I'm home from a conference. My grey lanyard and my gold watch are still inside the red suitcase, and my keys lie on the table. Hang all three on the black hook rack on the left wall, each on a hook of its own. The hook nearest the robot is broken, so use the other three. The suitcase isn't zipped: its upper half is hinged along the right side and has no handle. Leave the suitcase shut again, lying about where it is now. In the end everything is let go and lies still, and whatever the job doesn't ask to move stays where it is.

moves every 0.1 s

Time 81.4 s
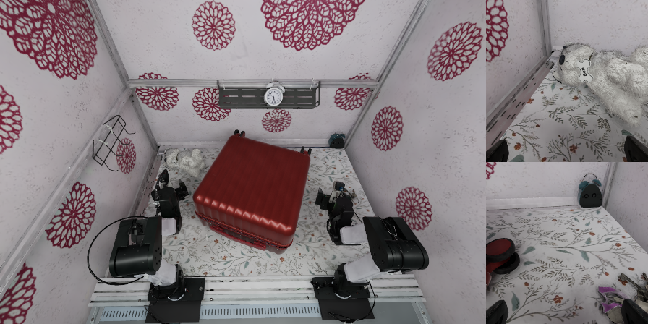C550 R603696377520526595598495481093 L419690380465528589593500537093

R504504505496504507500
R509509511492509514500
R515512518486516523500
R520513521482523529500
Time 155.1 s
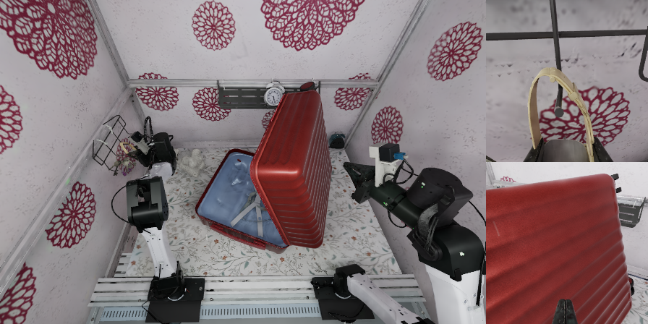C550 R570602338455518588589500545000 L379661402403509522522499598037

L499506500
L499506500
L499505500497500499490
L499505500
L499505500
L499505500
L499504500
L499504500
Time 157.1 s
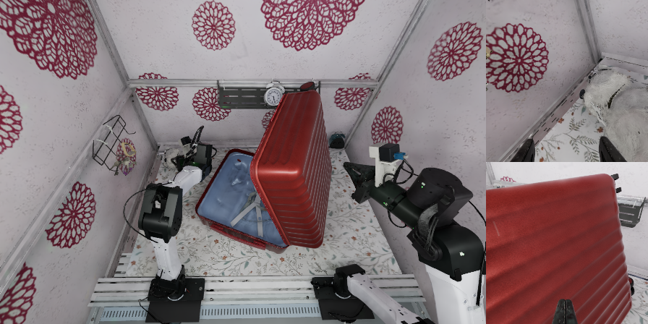C550 R570602338455518588589500545000 L429675403423534554564540565052

L590501497474538491500
L593498496475539488500
L596497493476539485500
L598497491477538483500
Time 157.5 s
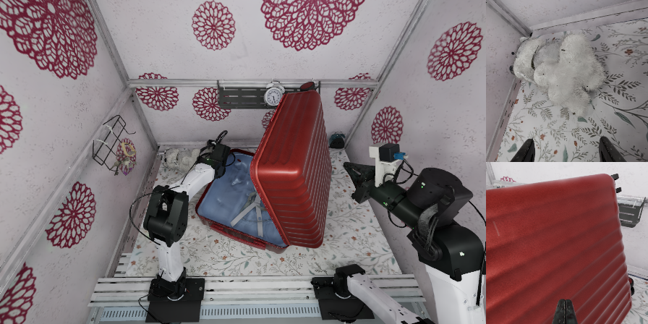C550 R570602338455518588589500545000 L454681401449559563585546526052

L600500489478537481495
L601507487477537480495
L602515484476536479500
L602517482477536478500
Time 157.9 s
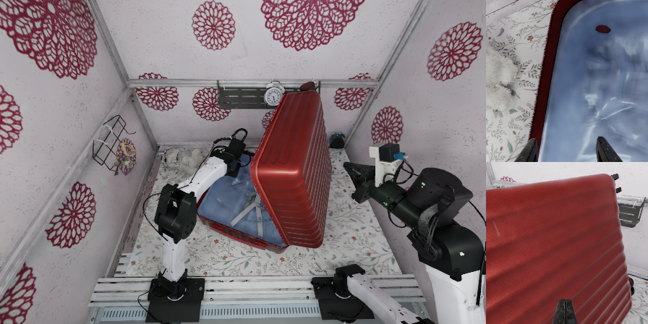C550 R570602338455518588589500545000 L486685397490584553594526477048

L603513479479535476500
L604510477480534475500
L602510475481533474500
L600511472482532473500
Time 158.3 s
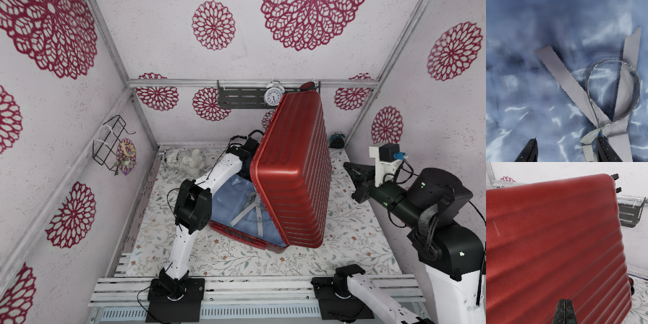C550 R570602338455518588589500545000 L514693390524593528584495446048

L580512475487526478500
L563511480491520482500
L541500490498513487500
L528490499503508490500
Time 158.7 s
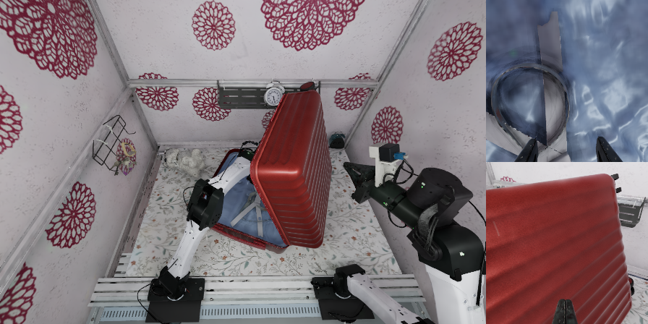C550 R570602338455518588589500545000 L529701382539592507571474435048

L519484506506504492500
L517483508507503494500
L515484509508502495500
L515484510508502495500
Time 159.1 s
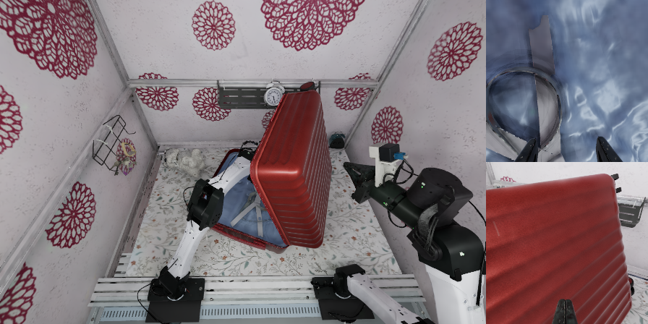C550 R570602338455518588589500545000 L531700382541591506570473434048

L513486509507502496500
L510489507505501497500
L506494504503501498500
L503500500
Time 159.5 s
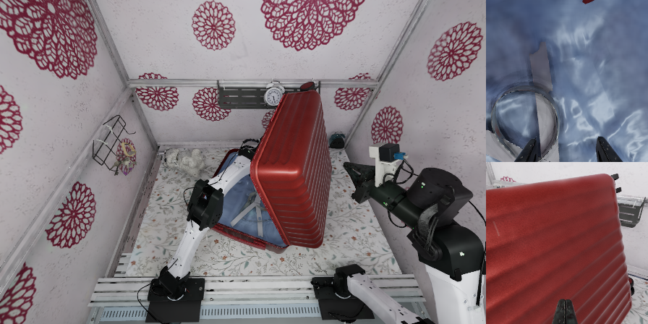C550 R570602338455518588589500545000 L533696385545588511568474432048

L500503499
L499503499
L499503499
L499503499
L499503499
L499503499
L499503499
L499502499
L499502499
L499503499
L499502499
L499502499
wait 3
L501511500
L503519501500499500500
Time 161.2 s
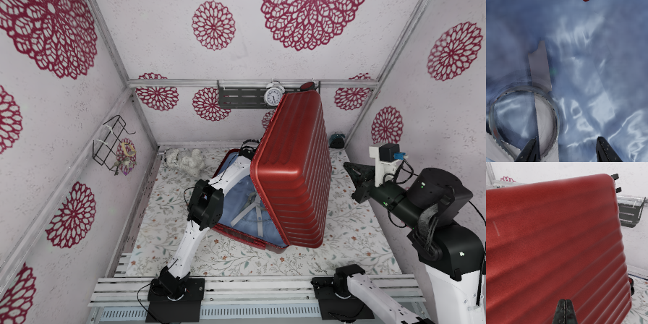C550 R570602338455518588589500545000 L534697385545589511568474432048

L504519503
L506517505
L507511507503498498500
L507508507503498498500
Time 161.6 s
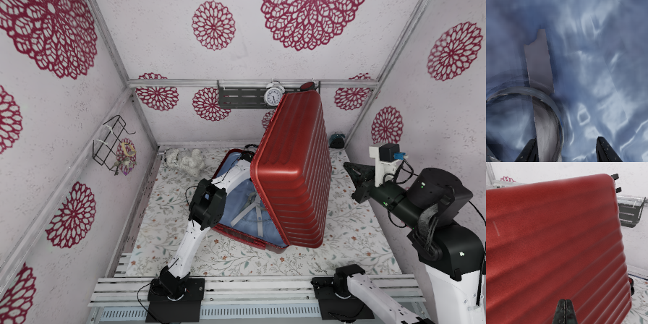C550 R570602338455518588589500545000 L534705384544589509568474432048

L506506507502498499500
L505505507502498499500
L505505506502498499500
L505503507503498499500
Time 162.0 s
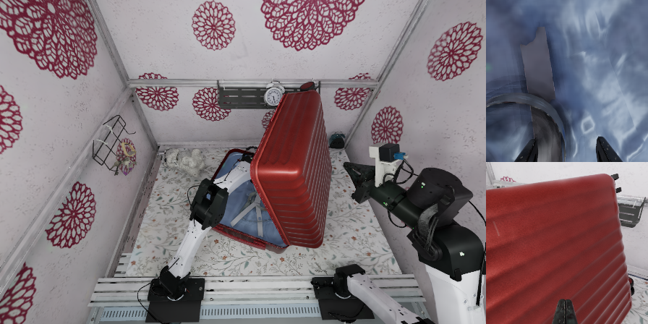C550 R570602338455518588589500545000 L535708384544589509568473432048

L505504506502498499500
L504505505
L502504504
L501501504
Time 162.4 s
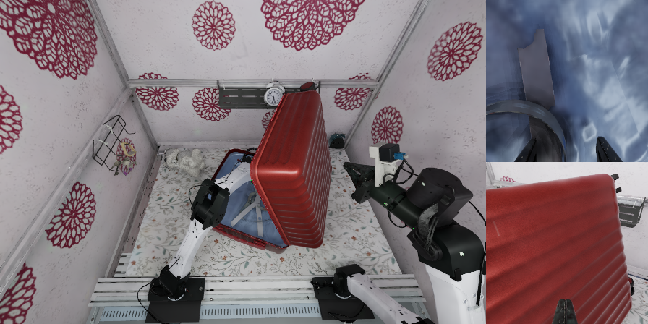C550 R570602338455518588589500545000 L536710385544589510568473432048

L501499504502498499500
L501498504502498499500
L501498504502498499500
L502495504502498499500
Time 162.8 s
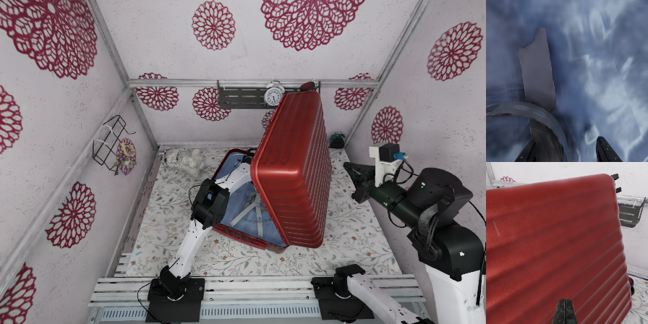C550 R570602338455518588589500545000 L536710385545589510568473432048

L501495504
L500496502
L500496502
L500496501
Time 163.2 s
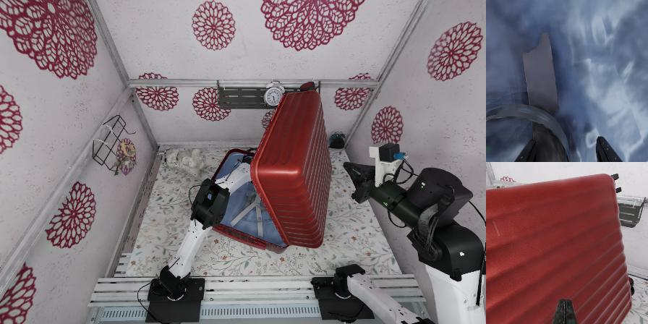C550 R570602338455518588589500545000 L536710386545589511569473433048

L500496500
L500496500
L500496500
L500496500
L500496500
L500497500
L500497500
L500497500
L500497500
L500497500
L500497500
L500497500
L500497500
L500497500
L500498500
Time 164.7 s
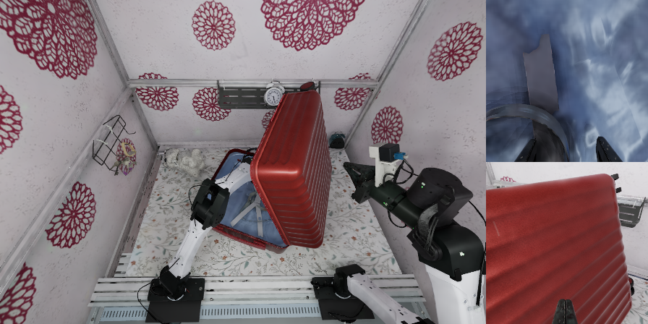C550 R570602338455518588589500545000 L536710386545589512569474433048

hold
hold
hold
hold
L500501500500500500460
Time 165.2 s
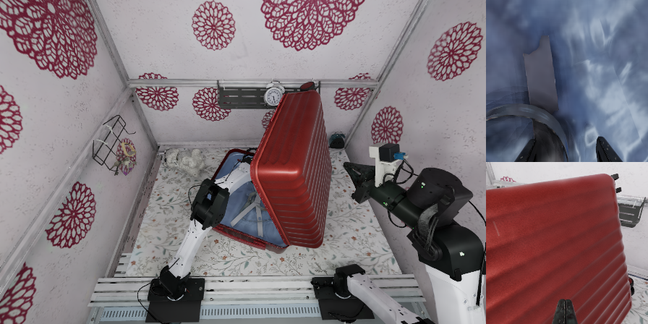C550 R570602338455518588589500545000 L536709386545589512569474433037

L500501500500500500460
L500500500500500500474
L500500500500500500494
hold
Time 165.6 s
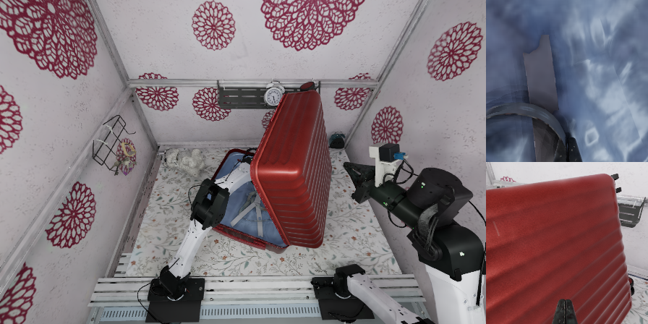C550 R570602338455518588589500545000 L536710386545589512569474433003

hold
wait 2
L500487500
L500473500
L501464501
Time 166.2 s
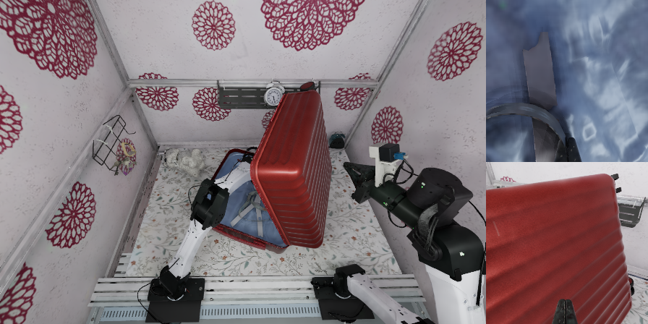C550 R570602338455518588589500545000 L536707386544589511569474433003

L502459502
L500473499
L497488497
L497497496
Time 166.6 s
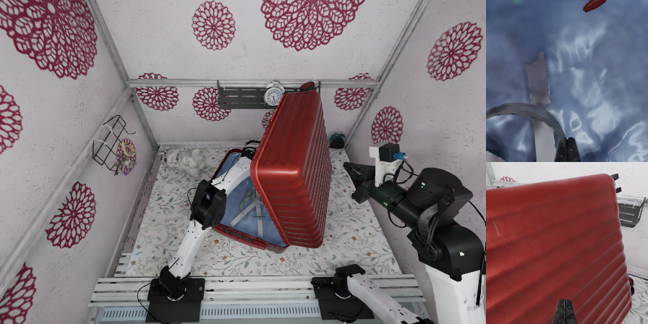C550 R570602338455518588589500545000 L536699386546588513569474433003

L499499498
L500498500
L501497501
L501497501
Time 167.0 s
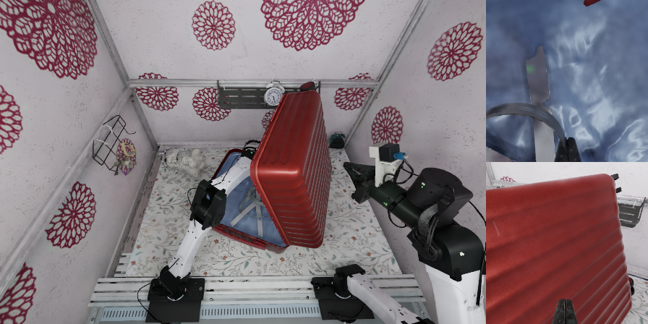C550 R570602338455518588589500545000 L536698386545589512569474433003

L501498502
hold
hold
L501502500
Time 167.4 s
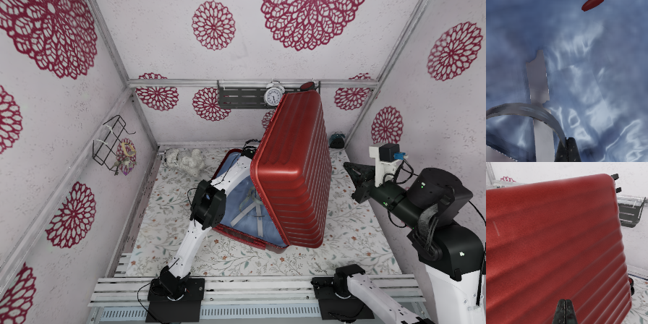C550 R570602338455518588589500545000 L536698386545588512569474433003

L501503500
L500503500
L500503500
L500503500
L500503500
L500503500
L500503500
L500503500
L500503500
L500503500
L500503500
L500502500
L500502500
L500502500
L494487504502499502498
L487471509505498502498
L469454519512495505498
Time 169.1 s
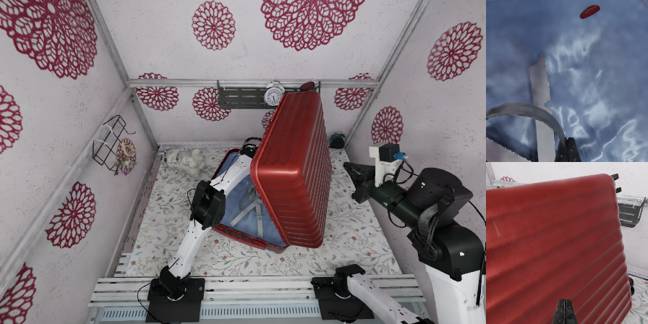C550 R570602338455518588589500545000 L536694387545588515570476432003

L451446527517492508498
L431440532522489511498
L422431535527487511498
L418432533529487513498
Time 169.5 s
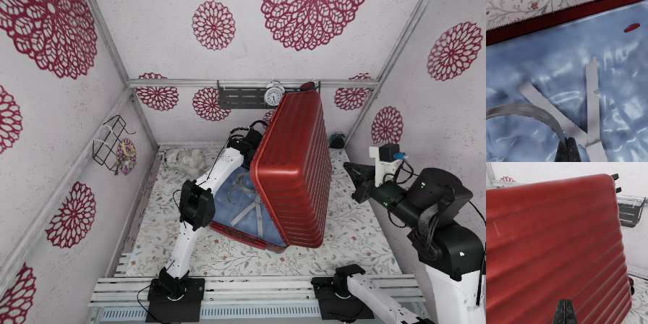C550 R570602338455518588589500545000 L520682395535588531577492436003

L420437533530488513498
L420445533530487515498
L418449533529486516498
L416449533530484517498
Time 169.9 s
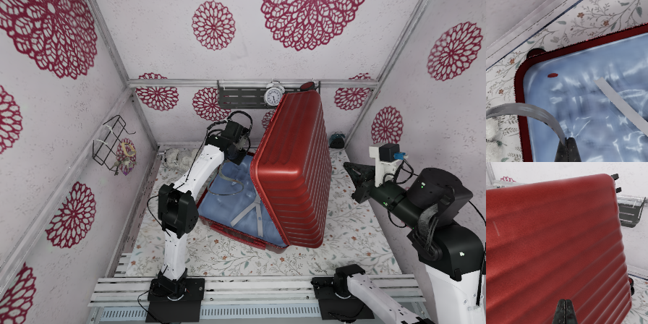C550 R570602338455518588589500545000 L496668403519581556583517447003

L415447533531483517498
L413446531532480518498
L412445531533479518498
L411445531534476517498
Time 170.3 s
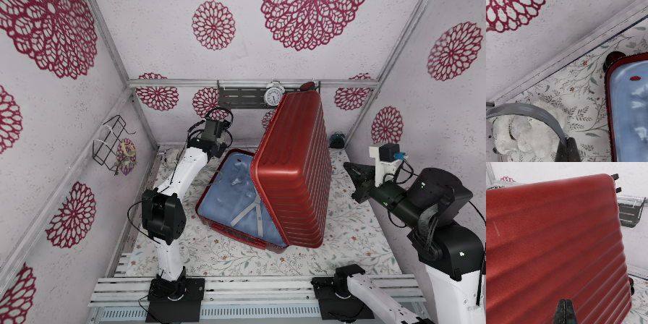C550 R570602338455518588589500545000 L467658413491563577585545473003

L410445531535474516498
L409445529537470515498
L408445525539468513498
L407449519541464511498
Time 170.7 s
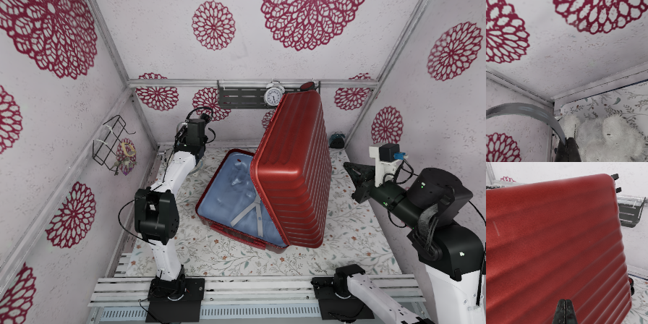C550 R570602338455518588589500545000 L444651422465540585580559505003

L406456515543462508498
L408474508543461504498
L411491500543461501498
L419502489541465498498
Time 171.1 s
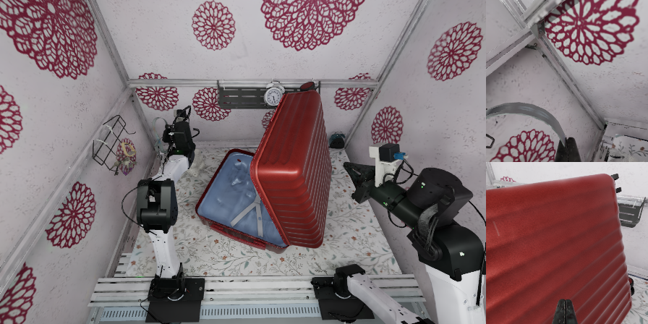C550 R570602338455518588589500545000 L413647428431503572563552558003

L426505481541468497498
L442499480533477497498
L455493484526485498498
L467487489518492498498
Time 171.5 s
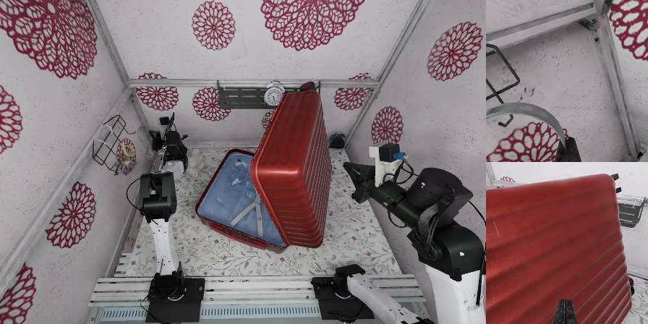C550 R570602338455518588589500545000 L394652425416489553547534581003

L473484495514496499498
L475488499510498499498
L476494502506500499498
L476501504504501500498
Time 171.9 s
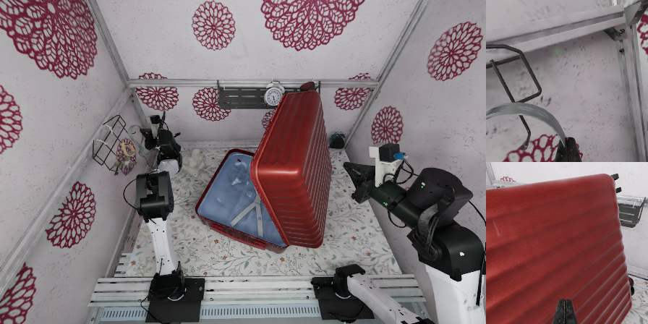C550 R570602338455518588589500545000 L387649423414485549544527586003

L477503506
L483509506
L489514505
L494518503
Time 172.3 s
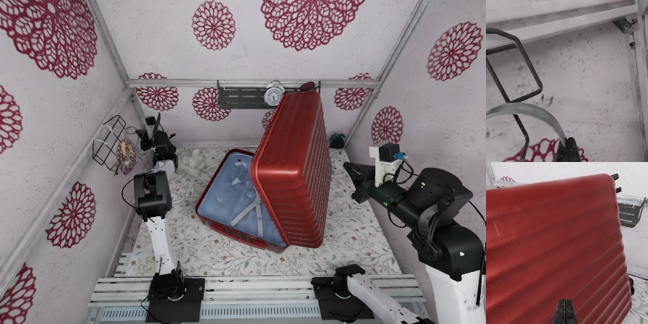C550 R570602338455518588589500545000 L382651424414485548544527586003

L495520502
L494521501
L492523500
L493518499
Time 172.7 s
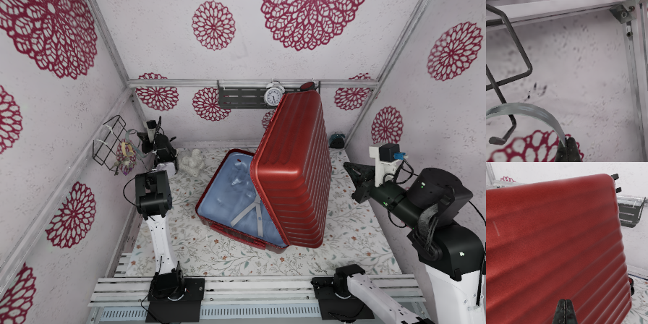C550 R570602338455518588589500545000 L381656425414485549544527586003

L495512499
L497506499
L498504499
L497505499
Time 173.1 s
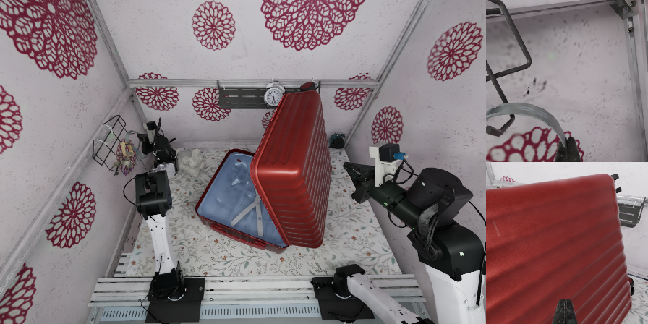C550 R570602338455518588589500545000 L380658425414484549544526586003

L497505499
L497505499
L498505500
L499504500
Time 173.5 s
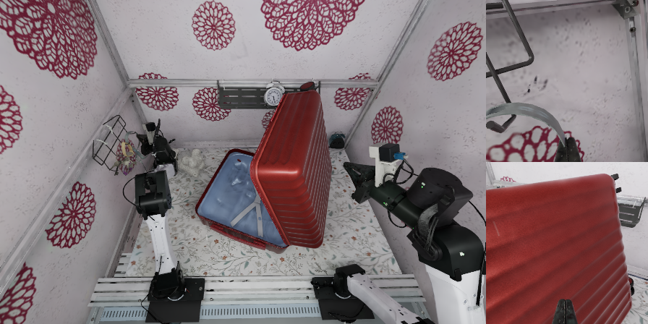C550 R570602338455518588589500545000 L380658424415484550545525586003

L500503501
L500503500
L500503500
L500503500
L500503500
L500503500
L500503500
L500503500
L500503500
L500503500
L500502500
L500502500
L500502500
L500502500
L500502500
L500502500
R490499504499499499500 L500501500500500499524
R480498508498497498500 L499500499501499499524
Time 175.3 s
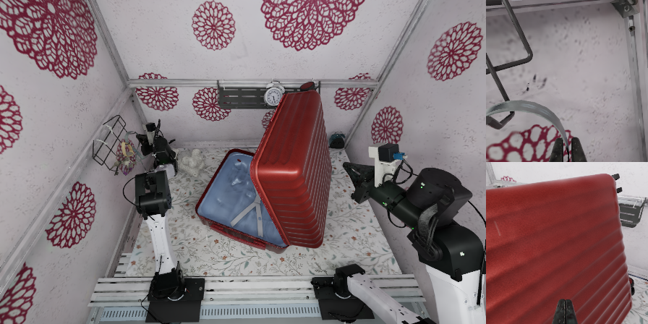C550 R568602338454518587588499547000 L380659425415485550545525585017

R472498513496497498500 L513499494501499500517
R473498519495500498500 L527493488503500500500
R474501520495502498500 L539486482505500499508
R474501518495503498500 L548476480506501497507
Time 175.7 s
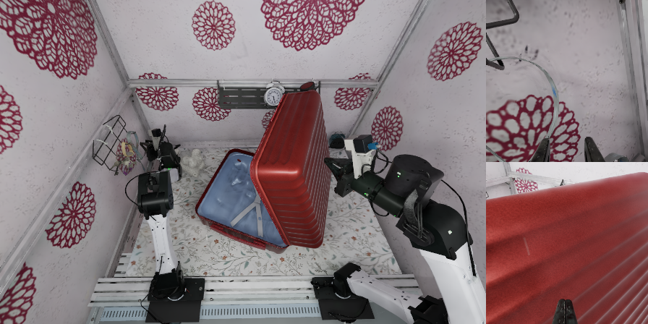C550 R556602342448524582584499554000 L387668422414490551546530583031

R473501517495503498500 L546465476509502488531
R471499517496502499500 L537450471513501480527
R462505520495501498500 L528444469515501475536
R448514523492497497500 L523452469514500473523
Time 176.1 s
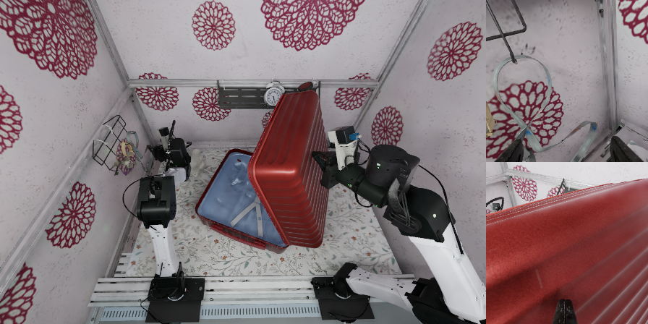C550 R548600346450526583585498552000 L401661416416503555554518582076

R434524528490494495500 L518472475510500477522
R428533530488492494500 L515488480505500481511
R429539528488492494500 L510492488503500488506
R434543526488493493500 L506486492504500493500
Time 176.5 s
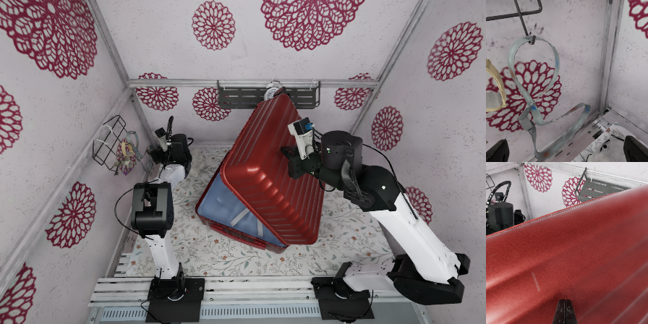C550 R527606355446535576581498559000 L404663411418518554556509583092

R439547523488494493500 L503475494507500497500
R443551521488494492500 L503468496509500498500
R446554518489493492500 L503465497510500499500
R447557517489493492500 L503464497510501499500
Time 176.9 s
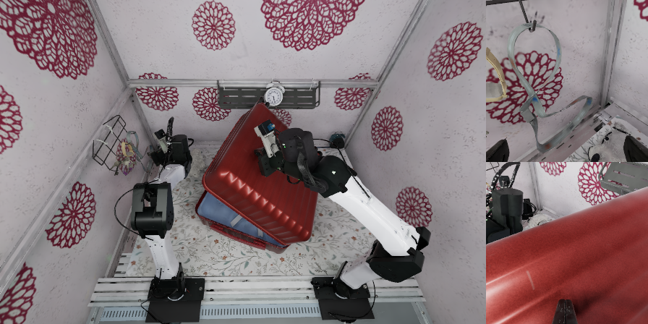C550 R510618363444544570577498563000 L404663410418520553555508583092

R450562516489492491500 L502465499510501500500
R452565514488492491500 L502473500508501500500
R457565512489493491500 L501486502505500500500
R462562509490493491500 L501497503
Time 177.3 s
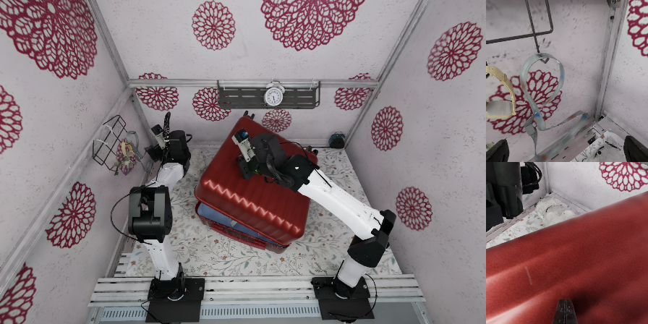C550 R496635368443553562573499568000 L405655409418516555556501583092

R470552506492494492500 L500502502
R477542503493494494500 L500503502
R482534502495495495500 L500504501
R483530501496495496500 L500504501
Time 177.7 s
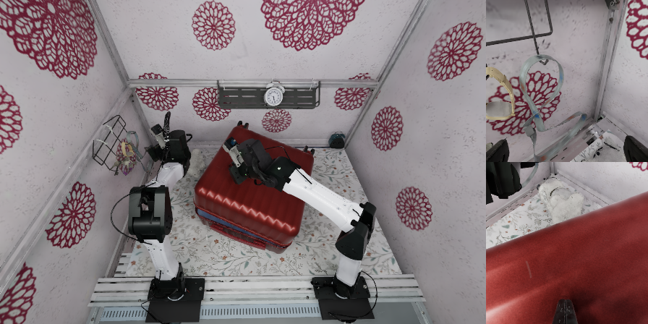C550 R490646370444560557571500570000 L405654409418515555556500583092

R483531502496495496500 L500504501
R482535502496494496500 L500504501
R482539502496494495500 L500504501
R483540501496494495500 L500504501
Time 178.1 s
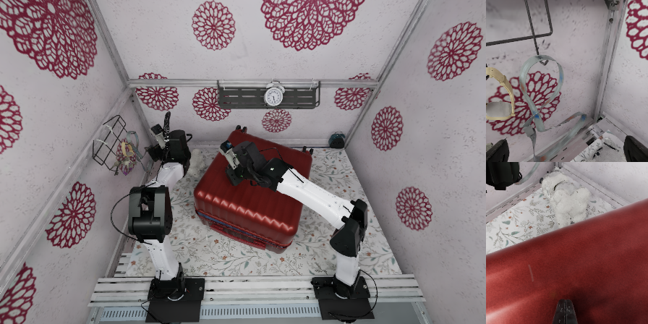C550 R486653372443562554569500572000 L405654409418515555556500583092

R485541500495495494500 L500504501
R486541500495495494500 L500504501
R489534498496495495500 L499504501
R492526497497496496500 L499503500
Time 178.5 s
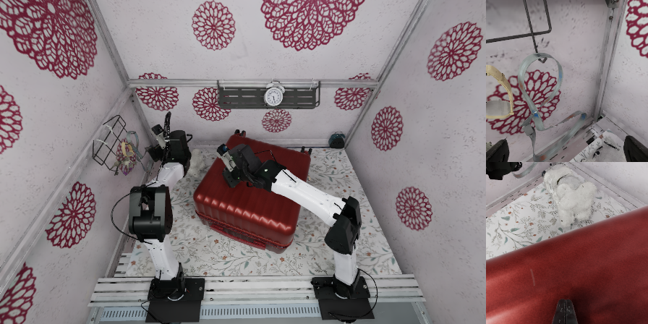C550 R484658373443563552567500574000 L405655410418516555556501583092

R499513494498498496500
R504501492498499497500
R514491485499500498530
R523481478500501499530
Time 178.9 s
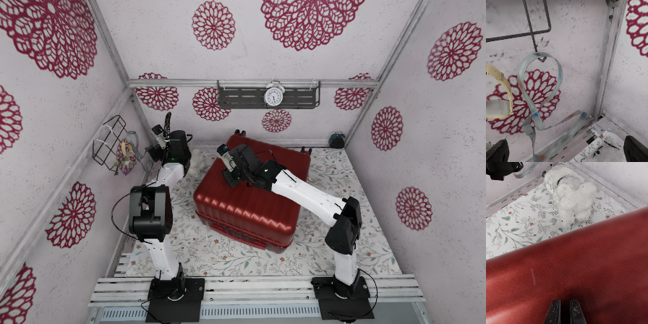C550 R485658372443563552567500574020 L405655410418516555556501583092

R533472471501502501540
R537463468503503503540
R534464472503503503540
R529471477502504503534
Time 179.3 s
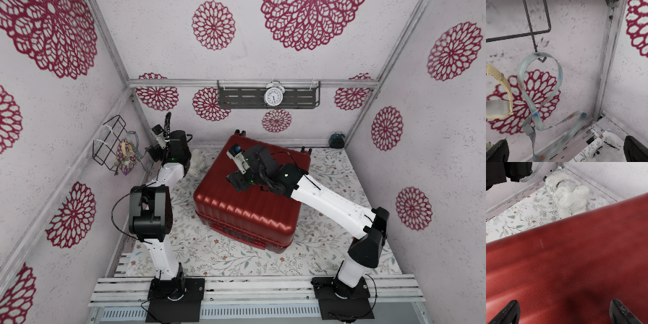C550 R495646363441559555568500573079 L405655410418516555556501583092

R518486486501503501519
R510501491499502498507
R504507495498501497500
R502507496498501498500
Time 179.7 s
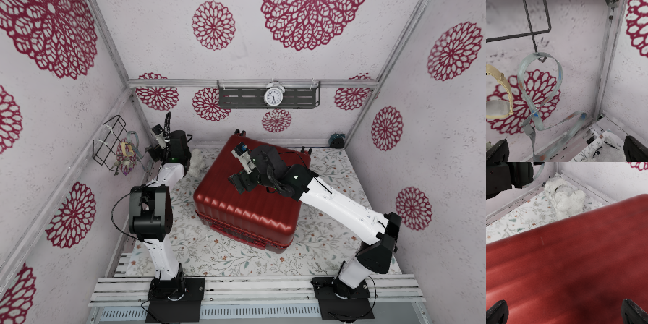C550 R498643361441558556569500572092 L405655410418516555556501583092

R502506497
R502505497
R501504497
R501501498
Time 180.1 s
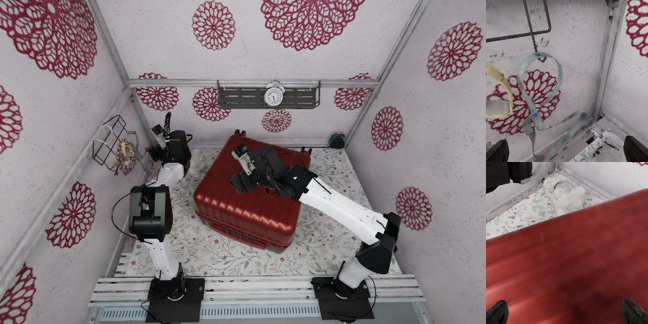C550 R498644361442560556570500572092 L405655410418516555556501583092

hold
hold
hold
hold
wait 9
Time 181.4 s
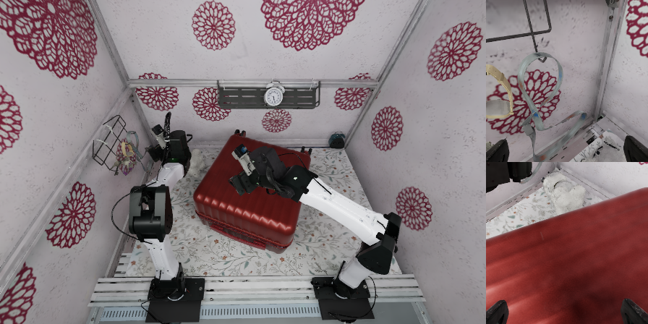C550 R498644361443560556570500572092 L405655410418516555556501583092

hold
hold
hold
hold
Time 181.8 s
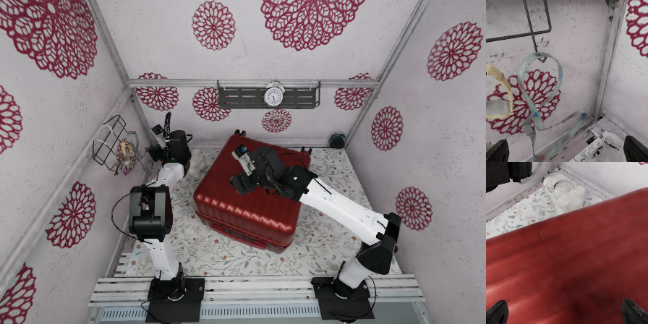C550 R498644361443560556570500572092 L405655410418516555556501583092

done
